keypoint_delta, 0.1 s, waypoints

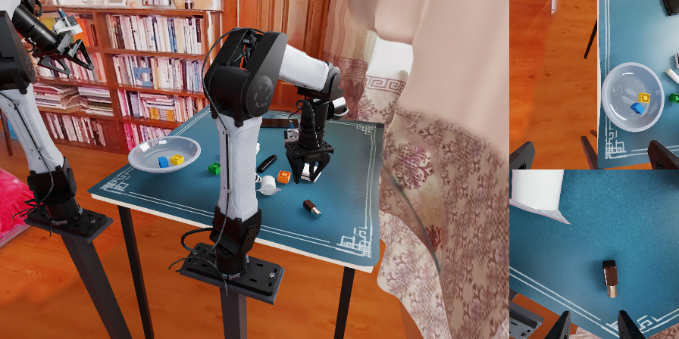R 127 417 618, -5 100 -6, 95 7 31, 41. L -509 212 874, 35 82 45, 92 -21 -33, 95. Camera 515, 0 54 84, 100 0 0

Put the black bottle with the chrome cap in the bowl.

R520518497507500497493500507 L500500500500501500500500500
